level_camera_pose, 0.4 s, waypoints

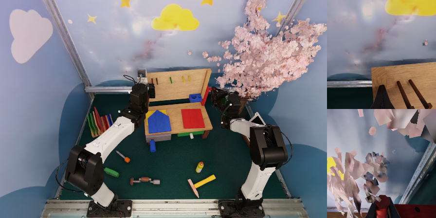R 292 644 679, -26 0 97, 1 100 1, 15. L -82 527 608, 2 5 100, 100 -1 -2, 0. Camera 897, 1 77 63, 100 -1 0
R573661420474500597501600501015 L479632402502505600600499498000

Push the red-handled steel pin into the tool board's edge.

R569661419475499597500600501000
